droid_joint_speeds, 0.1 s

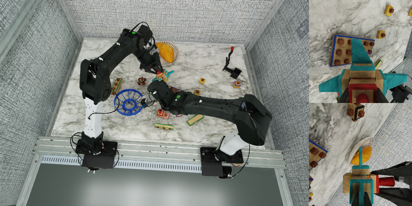R joints 61 91 58 -9 40 -88, 291 10 169, 84 19 -51, 33 56 76, 5. L joints -25 120 113 -68 36 -26, 369 18 173, -8 -61 -79, -4 -79 62, 31. Camera -173 11 865, 46 3 -89, 6 -100 0

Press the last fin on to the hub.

[-0.01, 0.00, 0.00, 0.05, -0.01, -0.02, 1.00, 0.00, 0.00, 0.00, 0.00, 0.00, 0.00, 1.00]
